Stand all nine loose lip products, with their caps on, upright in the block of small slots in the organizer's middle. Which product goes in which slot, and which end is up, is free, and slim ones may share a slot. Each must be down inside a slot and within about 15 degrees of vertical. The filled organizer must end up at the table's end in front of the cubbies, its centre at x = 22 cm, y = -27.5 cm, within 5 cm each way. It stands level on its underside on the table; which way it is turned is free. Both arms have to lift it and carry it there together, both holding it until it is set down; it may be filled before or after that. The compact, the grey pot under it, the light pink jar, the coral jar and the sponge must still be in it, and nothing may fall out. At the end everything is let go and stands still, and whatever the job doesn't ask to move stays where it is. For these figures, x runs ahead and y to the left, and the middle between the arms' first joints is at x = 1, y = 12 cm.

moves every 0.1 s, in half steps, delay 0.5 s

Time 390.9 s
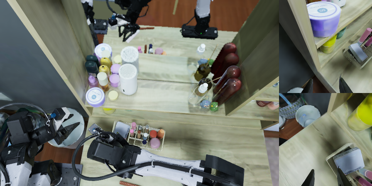C567 R471701285471588537568491573034 L442687300563543564570503429038

R505498447458520480500
R513524465469518485500
R521550481478516487500
R521544491487512491500
R520532492491506491500
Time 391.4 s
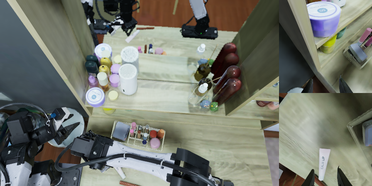C567 R475707271503600498572499569034 L442687300563543564570503429038

R510516492493504495500
R506510495495502497500
R506510495495502497500
R506510495
R506510495
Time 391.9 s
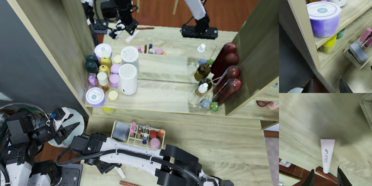C567 R478712267511598485577501564034 L442687300563543564570503429038

R507508497
R504506498
hold
hold
hold
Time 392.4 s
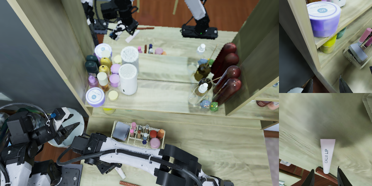C567 R479713266511598483577502563034 L442687300563543564570503429038

hold
R500512500500502497505
R500524500498504496505
R500536500497502493500
R500542500497502493500
R500538500496500495500
R500532500
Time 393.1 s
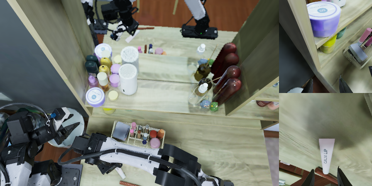C567 R479714266512598482578502563036 L442687300563543564570503429038

R500516500
R499506502
hold
hold
hold
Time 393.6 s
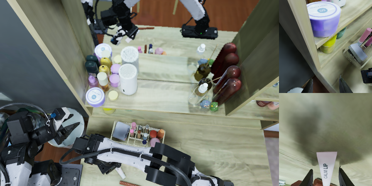C567 R479722266516597480579500562038 L442687300563543564570503429038

R500500500500500500479
R499500502500500500479
R500500500500500500490
R498500499500500500494
R493480503501500506494
R488460504505500511494
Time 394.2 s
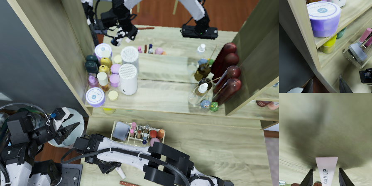C567 R480723266516597480579500561028 L442687300563543564570503429038

R487444505507498515504
R485430507509498519500
R477424518522492528500
R473426528533486536500
R470428535549480542500
R470428535560476543500
R471418531569474544500
R473408532575476546500
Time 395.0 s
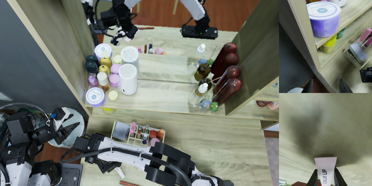C567 R478720267511598482579503561024 L442687300563543564570503429038

R486400541578486545500
R497396549580496546500
R516396553578506545500
R532398552577514547500
R552406544571520545500
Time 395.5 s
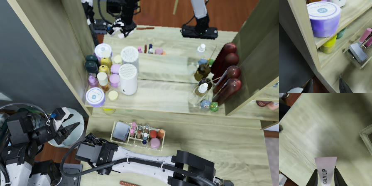C567 R468710272478596515569505573024 L442687300563543564570503429038

R567414540564526541500
R583430534557532538500
R593442531550534537500
R602482525540534526500
R604516522534534514500
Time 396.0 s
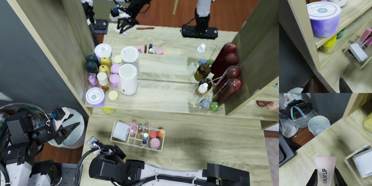C567 R468694279445564553569498573024 L442687300563543564570503429038

R597534532525534506500
R589544543517536500500
R566542539510528497500
R544536531507522497500
R526520518506514499500
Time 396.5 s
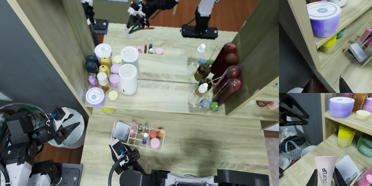C567 R484687283442528577580501560024 L442687300563543564570503429038

R518506510504510498500
R514492508504508498500
R511488508504506501500
R510488507504506501500
R510488507504506501500
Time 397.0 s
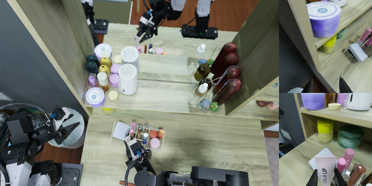C567 R494697288453523585587499549024 L442687300563543564570503429038

R507490505
R505490503
R503492502
R502492501
R500494500
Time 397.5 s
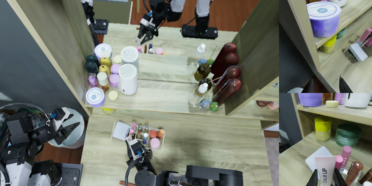C567 R495698289454522586588497547024 L442687300563543564570503429038

R498494499
R498494499
R498496499
hold
hold
